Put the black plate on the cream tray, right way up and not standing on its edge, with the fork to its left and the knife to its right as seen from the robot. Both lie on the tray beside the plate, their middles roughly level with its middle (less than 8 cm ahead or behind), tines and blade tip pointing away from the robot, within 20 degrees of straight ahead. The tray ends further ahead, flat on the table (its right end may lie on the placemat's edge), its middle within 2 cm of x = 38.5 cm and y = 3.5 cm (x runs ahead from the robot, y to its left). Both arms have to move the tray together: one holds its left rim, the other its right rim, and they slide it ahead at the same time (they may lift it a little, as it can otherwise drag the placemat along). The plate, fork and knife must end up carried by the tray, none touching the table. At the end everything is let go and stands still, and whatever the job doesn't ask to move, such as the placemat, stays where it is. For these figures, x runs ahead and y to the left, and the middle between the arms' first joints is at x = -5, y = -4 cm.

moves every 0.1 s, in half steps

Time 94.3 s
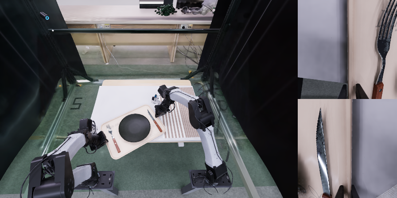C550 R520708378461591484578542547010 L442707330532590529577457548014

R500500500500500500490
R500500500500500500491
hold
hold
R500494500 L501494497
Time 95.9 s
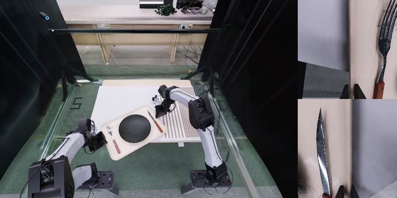C550 R521706376461590481578543546010 L443705328532591526577459549009

R497470514509500501491 L499480520507500502492
R498476512507500502491 L498486516506498500492
R500484504 L499492509
R501486502 L500496506
R499486503 L500496506
R499486503 L500496506
R500486500 L500496506
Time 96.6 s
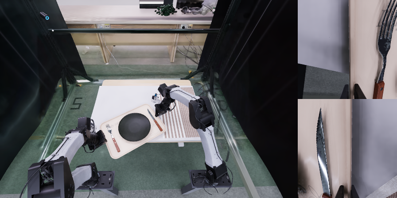C550 R520705377461590482578543546010 L442703329532591528577459548009

R500488500 L500496506
R500490500 L500498504
R500496500
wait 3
R503502501500502500491 L499502509500502500492
R508502503500506500491 L499502520500504500492
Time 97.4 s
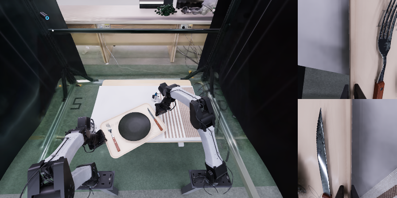C550 R521703378461591484578542547010 L442702330532590529577458547009

R514502507500510500491 L499502537500508500492
R519502510500512500491 L499500548500512500492
R520502513500514500491 L500500556501514502492
R520504513500516500491 L499500558501516502492
R522506513500516500491 L501502562501516502492
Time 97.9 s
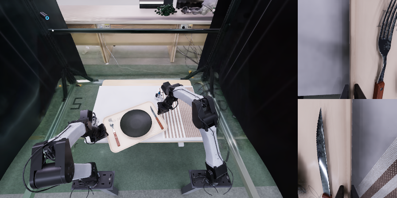C550 R525702381460591488582541539010 L442702341535590525581458540009

R522506513498518501491 L501502562501518502492
R522506513500518500491 L502502566501518502492
R522506513500518500491 L502502566501518502492
R523506510498520501491 L503502568500520500492
R523508510497520499491 L505502567498520501492
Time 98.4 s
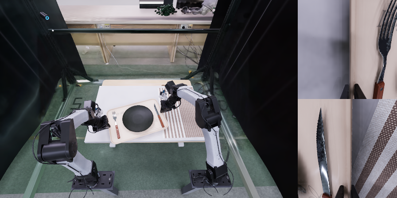C550 R529702385459591494586541529010 L443702355537590522586457529009

R523510508496520500491 L507504566498520501492
R524510506496520500491 L509504565496520501492
R523510504496520500491 L510504565496520501492
R523510504496520500491 L510504565496520500492
R521510505496520500491 L510504563496520500492
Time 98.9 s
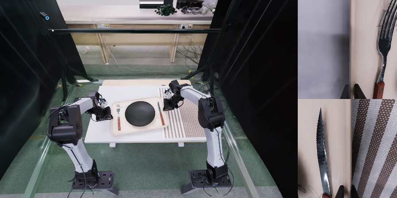C550 R534702388458591501589541517010 L444702371540590517589457517009

R518512502496520500491 L510504558496520500492
R514514497494514500491 L508506536494514500492
R511512496494512500491 L508506527494512500492
R510512494494510500491 L507506523494510500492
R510514494494510500491 L508506525494510500492
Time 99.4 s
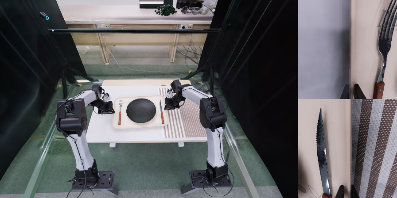C550 R536702390458591505591541509010 L445701382541590514590458508009

R510514494494508500491 L508508516496508500492
R508512493495506498491 L506508510496506500492
R507512491493506498491 L507508508494506500492
R508512493493506498491 L506508510494508500492
R508512493496506500491 L509508512496506500492
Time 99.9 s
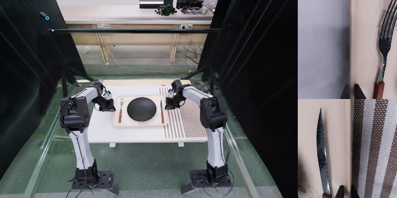C550 R537702391458591506591542505010 L445701386542590512590458505009

R508512493496506500491 L508508510496506500492
R508512493496506500491 L508508510496506500492
R506512493496506500491 L507508506496506500492
R505512491496504500491 L506508500
R505512490496502500491 L506510493
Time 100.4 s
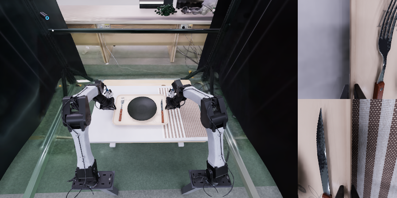C550 R538702392458591507591542503010 L446701389542590511591458503009

R505512490 L505510491
R505512490 L505510491
R503512492 L504508494
R502508495 L502504495
R502504499
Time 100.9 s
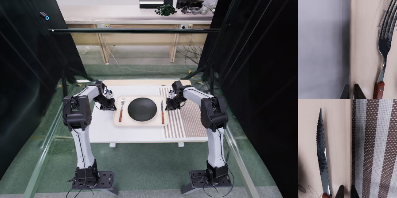C550 R538703390458591506591541502010 L446703388542590509591458503009

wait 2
R502506499 L501502497
R502510499 L501508497
R502514499 L502512499
R501514502 L502514499
R501516502 L502518499
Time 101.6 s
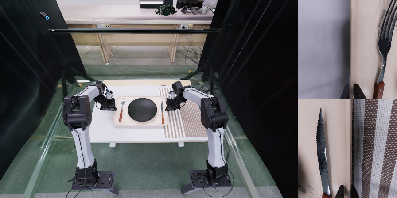C550 R538704390458591505591542501010 L446703388542591508591458503009

R500520500 L500520500
R500522500 L500522500
R500524500 L501524497
R500520500 L500522496
R500518500 L500518496
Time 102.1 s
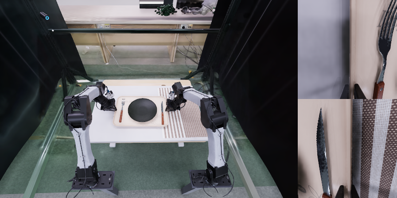C550 R538705390458591506591542501010 L446704388541591509591458502009

R500516500497498499514 L500518496499498498515
R500516500497498499514 L500516496499498498515
R500516500497498499512 L500516494497500499512
R496514501 L501518487
R496514501 L502518482495502498500
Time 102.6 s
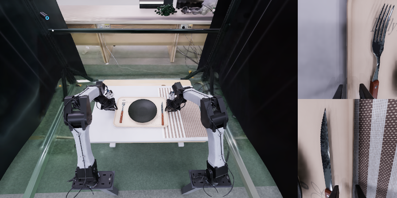C550 R539706390459591506591541501022 L446705390541590511591458503023

R496514501 L502518482495502498500
R504494500 L493494483
R513476499 L484466491
R516448498 L482440492
R514426497 L483414496
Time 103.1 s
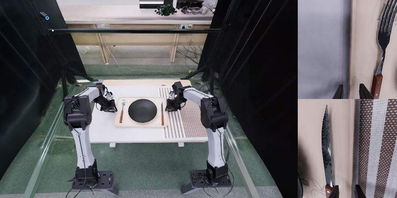C550 R540704389460592504592540502022 L446705387542591507591458504023

R513408499 L484394502
R510394498 L487384501
R505414496 L492404497
R503440492 L494432491
R505466490 L496456489
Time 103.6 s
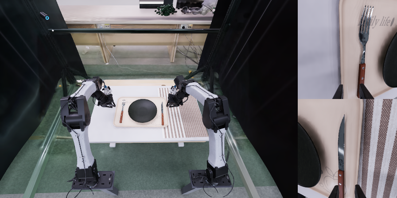C550 R540693390460592505592540502022 L445693388542591508591458504023

R503476492 L495466493
R503474497 L495468498
R500474500 L494466500
R501474502 L495468504506500500500
R500476504 L496472506506500500500
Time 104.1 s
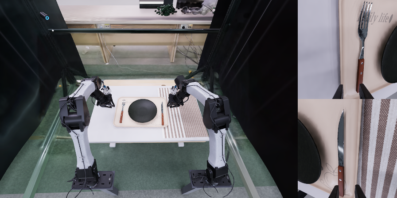C550 R541691389460591504591540502022 L444691387542591508591458503023

R499484503 L500482504
R499494503
L499506498
L500506500
L500506500
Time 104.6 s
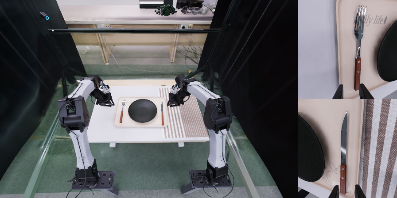C550 R541689389459591505591541502022 L444688387542590509591458503023

L500506500
L500506500
L500506500
L500506500
L500506500
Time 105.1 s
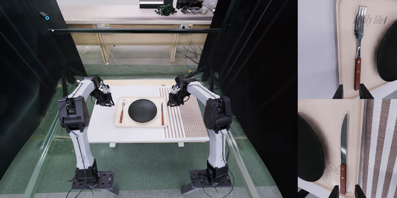C550 R541689389459591505591541502022 L444688387542590509591458503023

L500506500
L500506500
L500506500
L500506500
L500504500
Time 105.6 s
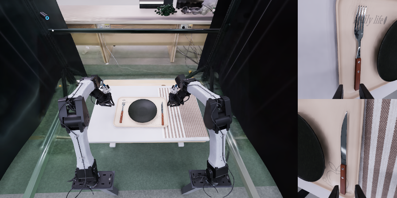C550 R541689389459591505591541502022 L444688387542590509591458503023

L500504500
L500504500
L500504500
L500504500
L500504500
L500504500
L500504500
done
